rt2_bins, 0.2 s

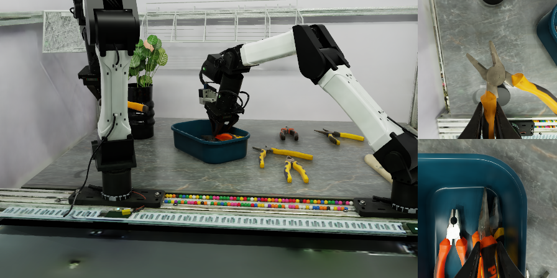R 386 109 54, 31 23 -92, 62 -78 2, 24. L 234 396 168, 24 1 -97, -1 -100 -1, 18. Camera -854 29 394, 96 8 -28, 9 -100 0

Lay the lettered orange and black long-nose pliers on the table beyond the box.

0 128 128 135 132 132 127 255 128 128 128 128 128 128 255
